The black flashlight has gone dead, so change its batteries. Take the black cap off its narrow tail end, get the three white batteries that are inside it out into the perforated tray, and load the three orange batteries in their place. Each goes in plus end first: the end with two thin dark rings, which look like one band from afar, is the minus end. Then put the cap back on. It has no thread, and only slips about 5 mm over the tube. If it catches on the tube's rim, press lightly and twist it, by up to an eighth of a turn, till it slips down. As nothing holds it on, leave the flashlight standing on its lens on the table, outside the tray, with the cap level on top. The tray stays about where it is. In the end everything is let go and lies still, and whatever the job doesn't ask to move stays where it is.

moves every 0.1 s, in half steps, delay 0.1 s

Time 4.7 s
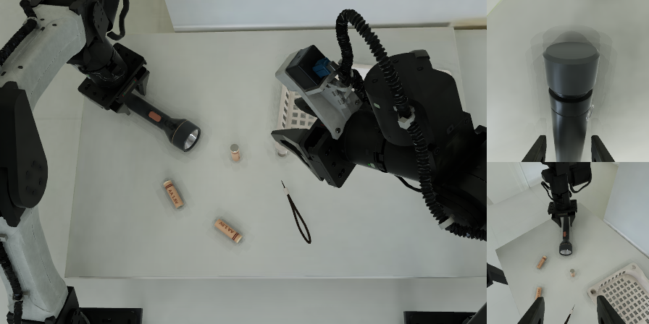C571 R501649313426554540551507586047 L447711349516599497559493580040

R380476487526458522500 L502510499502500499490
R424472487519472517500 L501504502502500499489
R451468491515482515500 L501500502502500499494
R471466493511488512500 L500496500501500502492
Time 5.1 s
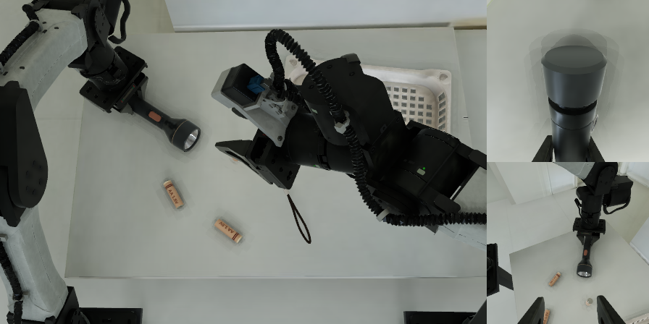C571 R489652311419549532539504592047 L447713349516599498559492580025

R477468492510490510500 L497496499501500502495
R480472493509490509500 L495486498502498508477
R480474493508490507500 L492476498505498513479
R482474492508490507500 L491460496512498521480
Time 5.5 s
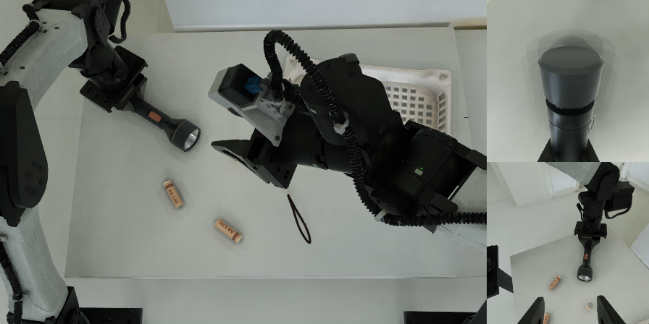C571 R488651312418548532538504592047 L448713349516599498559492581022

R482474492507492508500 L491442496515498526480
R483474494507492508500 L491426496518500529490
R487474498507496508500 L486412499520500528490
R493480499505498504500 L487402501525504520490
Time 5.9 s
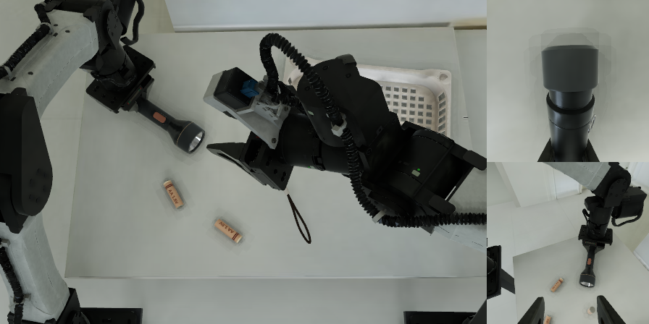C571 R487650311416546530535503594047 L450710349508600501560494580022

R498488501 L490392503529510516490
R500496500 L500390500542522509490
L510394494550532507490
R503504501 L520402487558542505490
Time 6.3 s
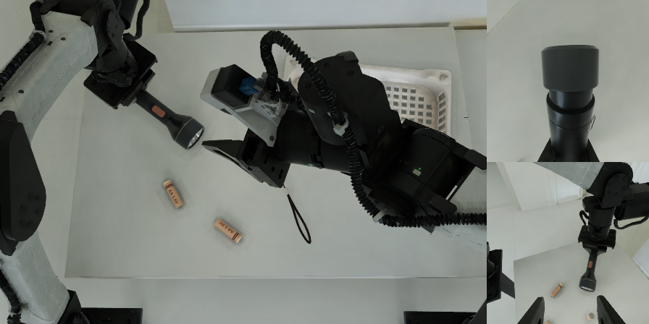C571 R486647311415544530534501594047 L451700347504599514566487574022

R503504501 L527404494565548505490
R502504499 L531406501570552502490
R502504499 L531404506574552502490
R502504499 L532402508576552501490
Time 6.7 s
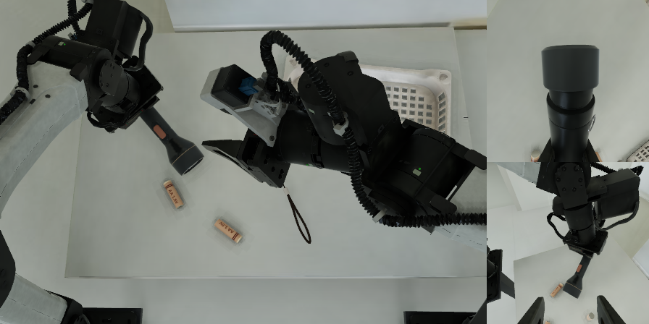C571 R486647311415544530534501594047 L456694339509595530580475555022

R503504501 L534400508578552500490
R503504501 L540398510579552497490
R503504501 L542398509580554496490
L545398507581554494490
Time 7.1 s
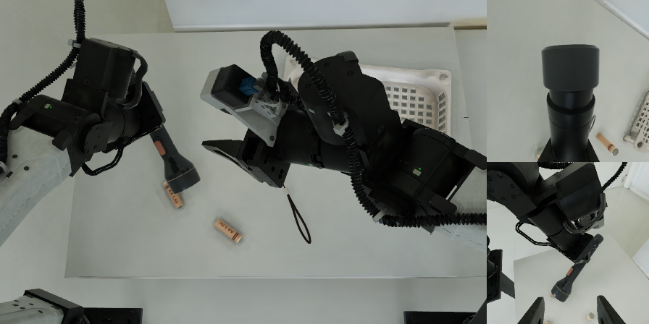C571 R486647311415544530534501594047 L460689334520585549590464526022

R502504499 L550396504581556494490
R502504499 L556394501582556491490
L559390499585558489490
R501504502 L560390496586558486490
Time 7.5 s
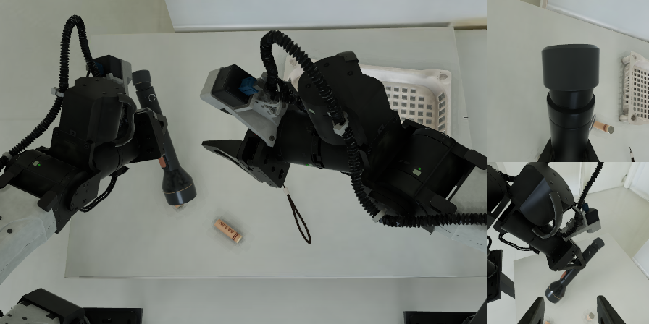C571 R486647311415544530534501594047 L464686328535571561592461493022

R503504501 L561386494588560485490
L560382492590558484490
L559380490592558485490
L557378484594560484490
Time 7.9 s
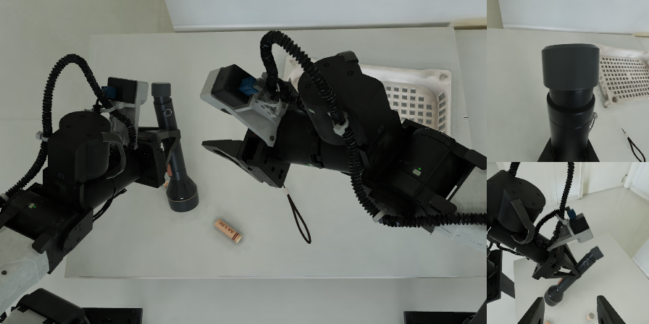C571 R486647311415544530534501594047 L470684324554554565584464460022

L556378480594560484490
L554378477596560483490
L550380474597558480490
L542388477590550482490
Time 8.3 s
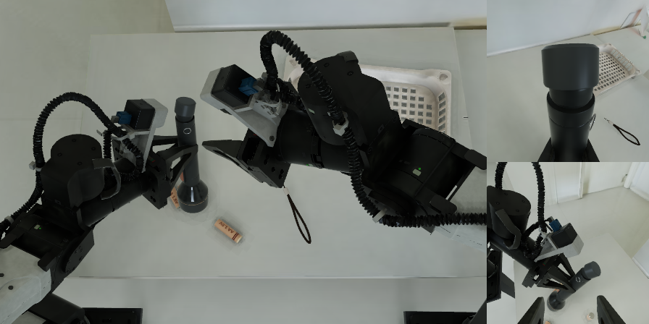C571 R486647311415544530534501594047 L477682318574536557567474430022

L536398478584546483490
L525414488568534487490
L514426497556522489490
L507428501547512490490
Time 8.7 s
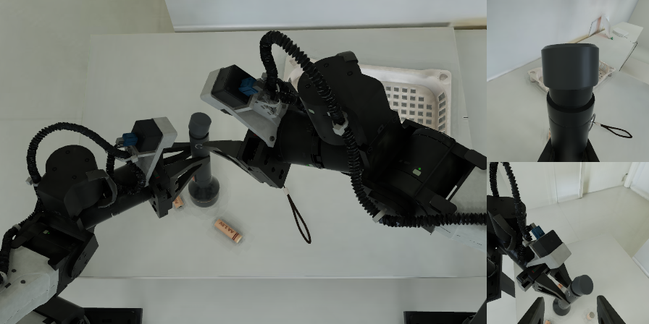C571 R486647310415544530534502594047 L482680315586522547550487414022

L502430503540506489490
L499432507535504489490
L498434508534502490490
L498438508532502491490
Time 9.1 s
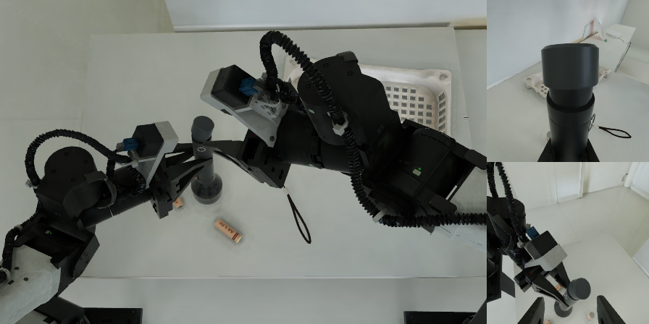C571 R486647310415544530534502594047 L483679314588519544546491412022

L497438511530500492490
L498442508527500492490
L499448507524500494490
L500454504521500493490
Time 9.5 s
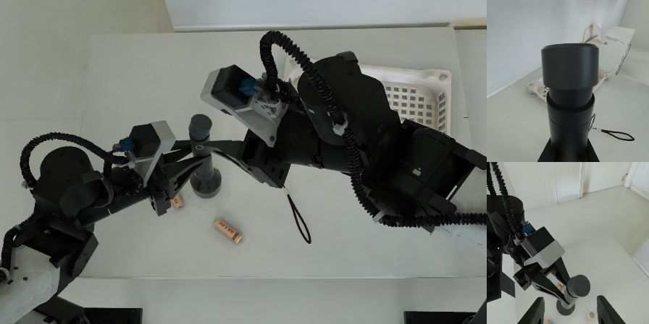C571 R486647310415544530534502594047 L483676315588515545546496411022

L500466504515500494490
L500478504507500496490
L500488504
L502494503
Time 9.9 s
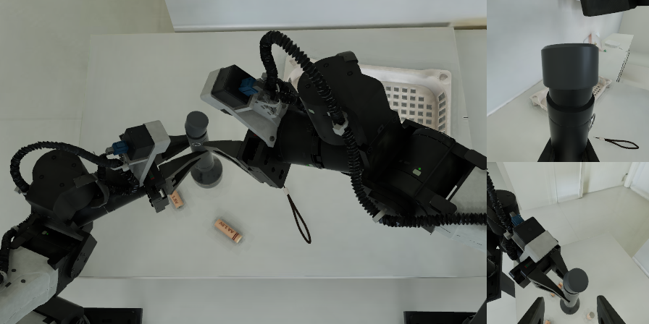C571 R486647310415544530534502594047 L483672315589510545546502411022

L502494503
L501496502
hold
L500504500
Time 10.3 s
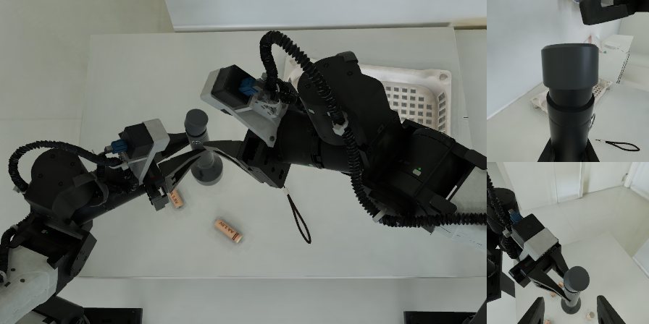C571 R486647310415544530534502594047 L483670315589508546546503411022

L500506500
L500506500
L500506500
L500506500
L500506500
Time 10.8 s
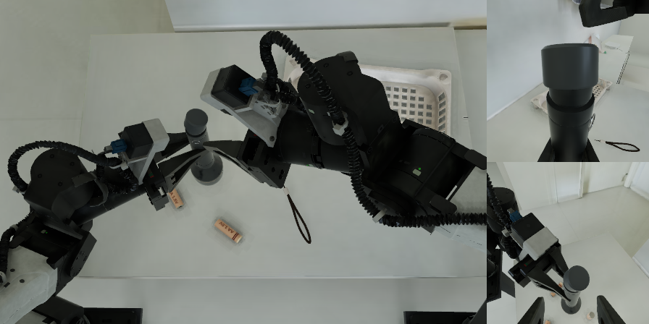C571 R486647310415544530534502594047 L483670315589509546546502411022

L500506500
hold
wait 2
R497496502498500508500
R492490507494500515500
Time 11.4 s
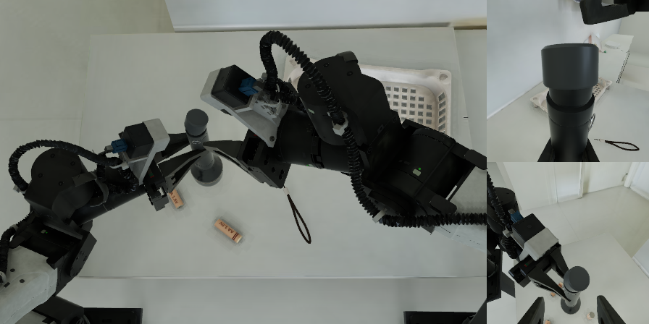C571 R486648310416544530534502594047 L483671315589509545545502411022

R489488509489498525500
R481476511487498535500
R479476512485498538500
R476474511484496541500
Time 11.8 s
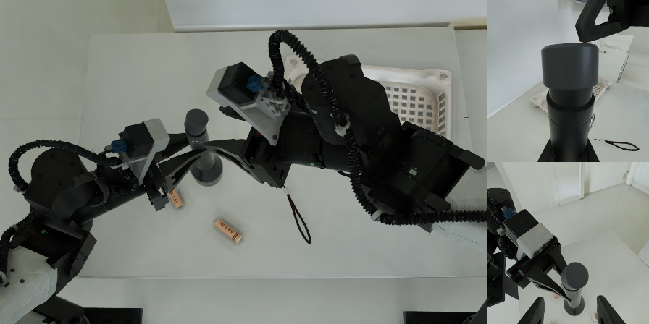C571 R486650311414541529535509593047 L483671315589509545546502411022

R476474511484496541500
R477476513484496541500
R477482513485494538500
R479482512485494538500
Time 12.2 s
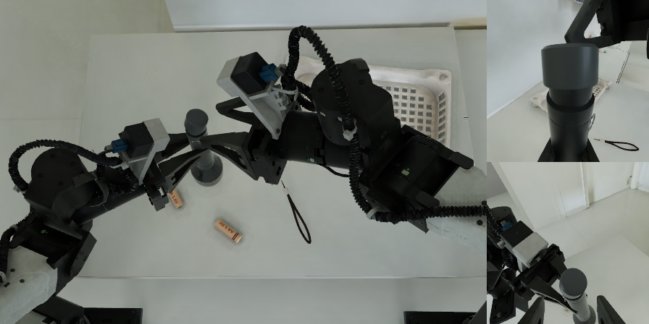C571 R484651313409531526534523591047 L483671315589509545546502411022

R475486509488496532500
R473488506491496525500
R471486505496496518500
R470488503501494513500
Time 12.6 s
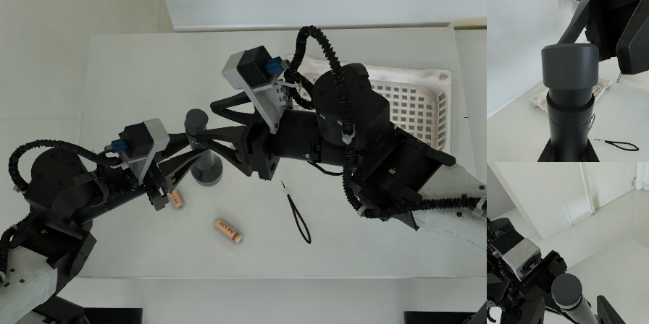C571 R482652315406523525532534588047 L483671315589509545546502411022

R476488502501494511500
R478484498502494508500
R481478495503494510500
R483476494505494509500
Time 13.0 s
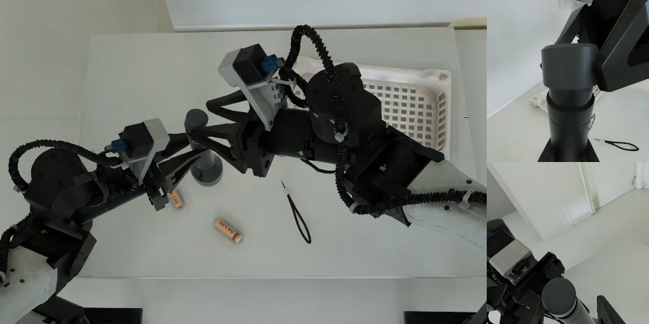C571 R481654316406523525532535588047 L483671315589509545546502411022

R483476494505494509500
R483476494505494509500
R485478494504494507495
R489478497504496507495
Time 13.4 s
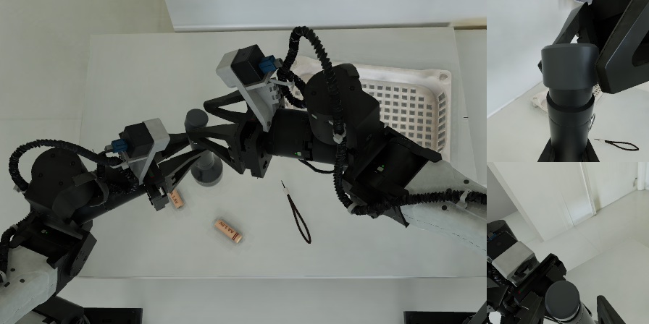C571 R480654315406522524531535589046 L483671315589509545546501411022

R493480499503496505494
R495486498502498503494
R497494499501500502494
R500502500500500500494
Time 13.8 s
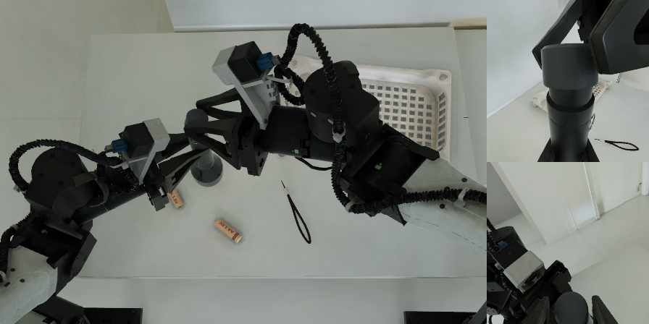C571 R478651315404519523528534590037 L483671315589509545546501411022

R501504502499500498494
R501504502499500498494
R501504502499500498494
R502504499499500498494
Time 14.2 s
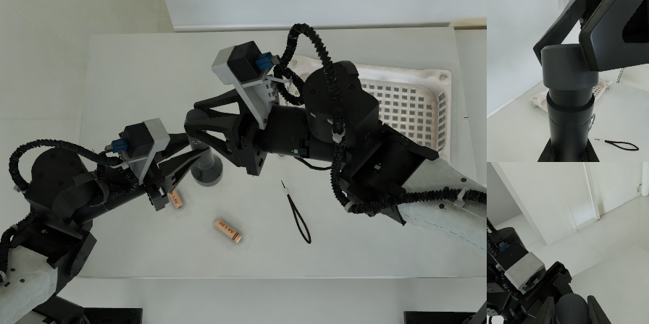C571 R478651315405519523528534590028 L483671315589509545546501411022

R501504497499500498494
R501502497499500498494
R501502497499500498495
R501502497499500498495
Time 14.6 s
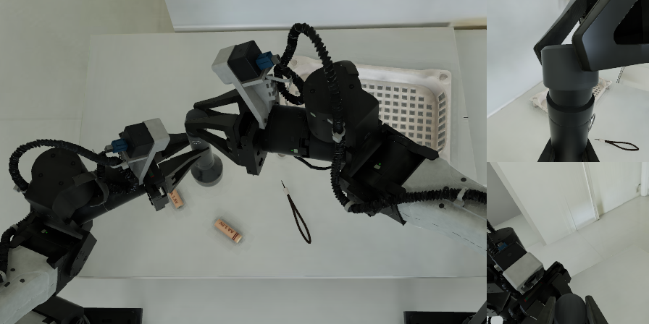C571 R478651316405519523529534590026 L483671315589509545546501411022

R501502497499500498507
hold
hold
hold
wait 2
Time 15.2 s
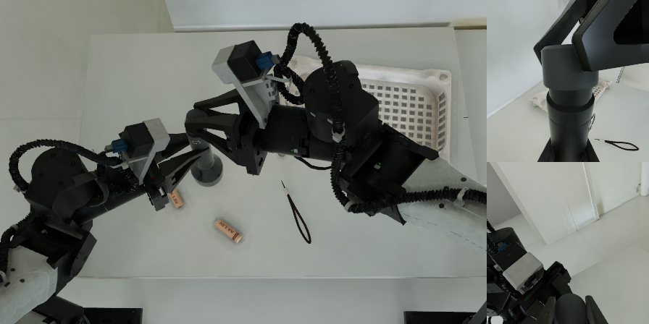C571 R478651316405519523529534590026 L483671315589509545546501411022

hold
hold
R503508496503498494500
R503516496507496487500
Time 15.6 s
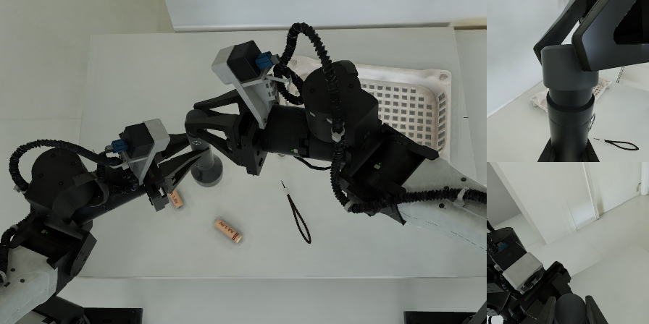C571 R478651315405519523529534589026 L483671315589509545545501411022

R504518495513492479500
R504518495518490471500
R506518494522490469500
R507520496524490468500
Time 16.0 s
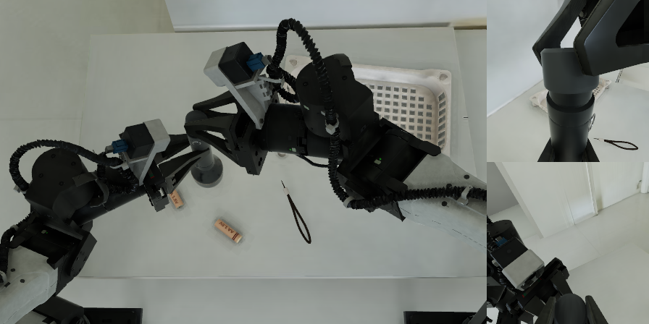C571 R478651315406526522529527592026 L483671315589509545545501411022

R505520497524490468500
R506520499524490468500
R505516502522492469500 L497498504
R505516504519494473500 L496502505
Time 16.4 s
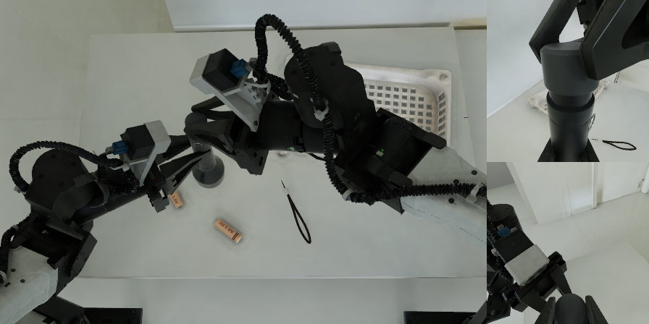C571 R478651314408535520526514596026 L483671315589509544544502410022

R503506505514496481500 L497502506
R504498507508498486500 L497502506
R506490510504500491500 L497502506
R509482511502502495500 L496504505
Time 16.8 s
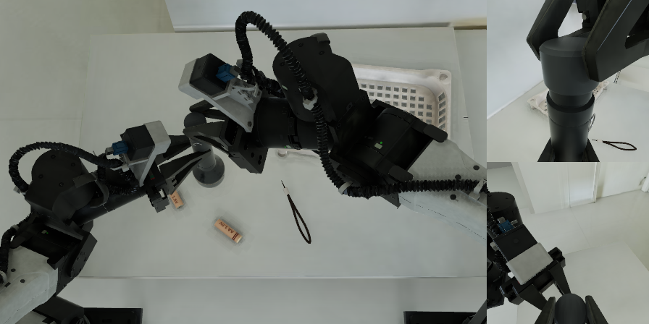C571 R478650313411542519524506597026 L483670315590508544544502410022

R509470511 L496504505
R509462511
R508462514504504500500
R506466515505504502500 L504500495
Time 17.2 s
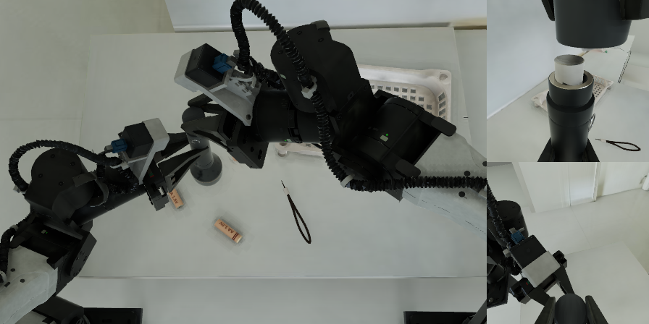C571 R478645313411542519524506597026 L482671316588509546546502411022

R506482515505504502500 L504498495
R506492515 L504496495
R506494515 L504496495
R504494516504504500500 L503496498
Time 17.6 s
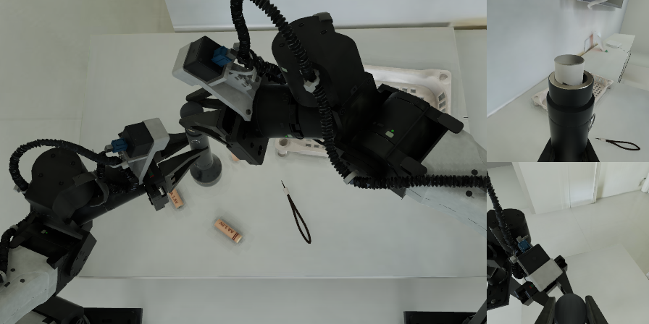C571 R478643313411542519524506597026 L482671316588510546546501411022

R504494516505502502500 L503496498
R504492516505504502500 L503496498
R504494516505502502500 L503496498
R502494512 L502496499
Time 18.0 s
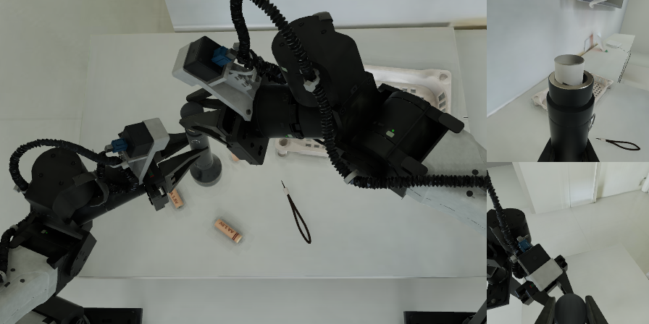C571 R478643313411542519524506597026 L482671316588510546546501411022

R501494511
R501496511 L502496499
R500496509 L503496498
R499496507 L502496499
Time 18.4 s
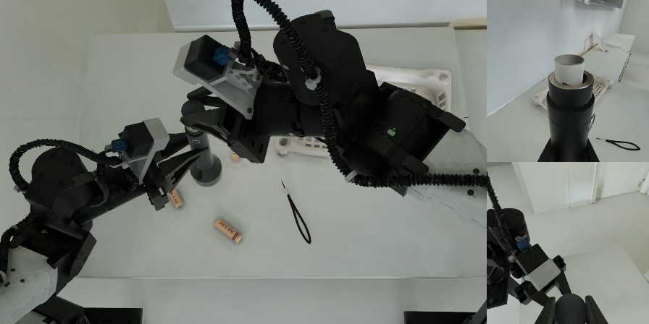C571 R479642314411542520524505597026 L482671316588510546546501411022

R497496504
R497498504
L502496499
L502496499
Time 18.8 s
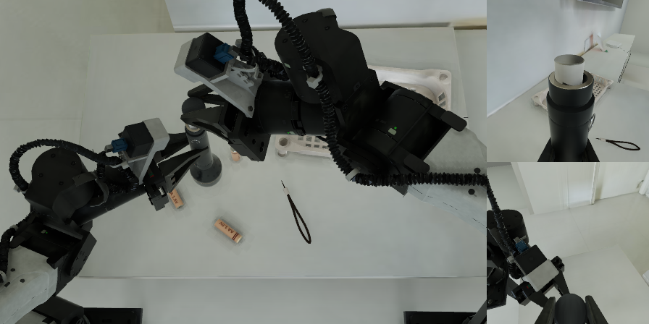C571 R479642314411541520524504597026 L482671316588510546546501411022

hold
hold
R498504501
R500504500
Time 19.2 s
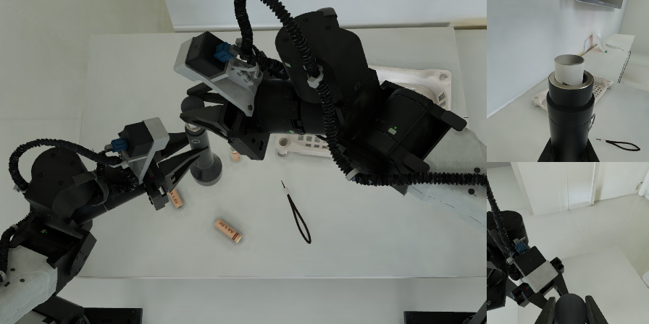C571 R479642315411541520524504597026 L483671316588509546546501411022

hold
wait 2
R508500498499502498490
R515498498
R539498501499516498504 L500502500
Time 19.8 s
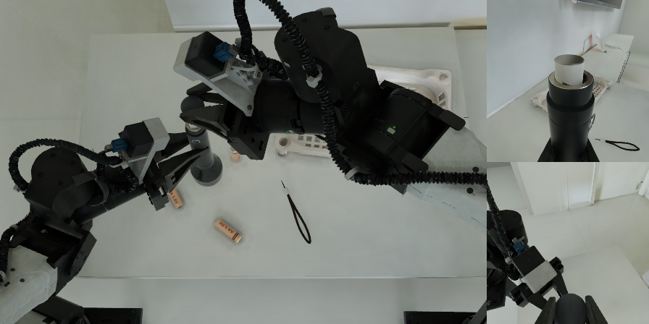C571 R479642315411541521524504597026 L483671316588509546546501411022

R563496502500528500500
R594512496500550500500 L502508499500500504490
R614522496502570503500 L501514497500502509490
R622550496501584506500 L503526501502506524490
